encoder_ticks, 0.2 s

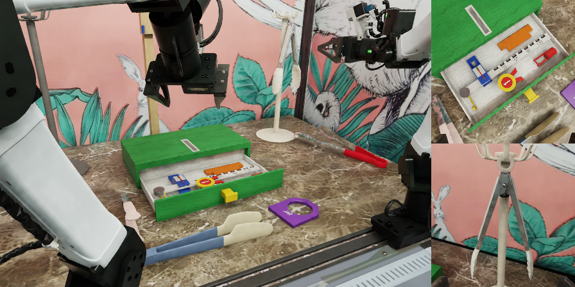R joints -30 78 48 32 -49 0, 406 -388 320, 95 32 0, 32 -95 0, 79. L joints -49 66 72 -59 -11 -14, 219 99 259, 51 -33 -79, -53 -85 2, 93. Camera -320 291 410, 84 -37 -38, -40 -91 0
1708,2941,2594,2407,1494,2053,79,1485,2800,2863,1382,1927,1893,93

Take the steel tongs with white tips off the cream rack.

1722,2960,2611,2411,1506,2051,78,1485,2800,2863,1381,1927,1893,93
